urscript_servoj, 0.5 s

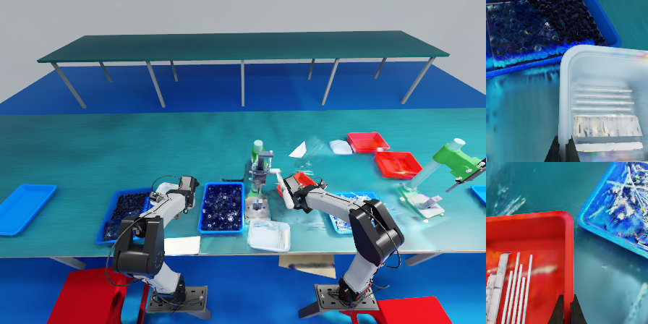R joints 29 102 64 -37 44 82, 367 -243 100, 50 -53 -69, -81 -56 -16, 6. L joints -4 92 55 -35 -44 -78, 326 401 105, 26 67 -69, 96 -22 15, 6. Camera -107 59 876, 68 0 -74, -1 -100 -1
servoj([0.5035, 1.7718, 1.1153, -0.6507, 0.7746, 1.4284]) # right
rq_move(237) # right
servoj([-0.0718, 1.6085, 0.9522, -0.6140, -0.7609, -1.3650]) # left
rq_move(238) # left

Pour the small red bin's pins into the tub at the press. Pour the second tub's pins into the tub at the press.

servoj([0.7053, 1.3462, 0.9709, -0.7422, 0.6285, 0.8664]) # right
rq_move(255) # right
rq_move(255) # left
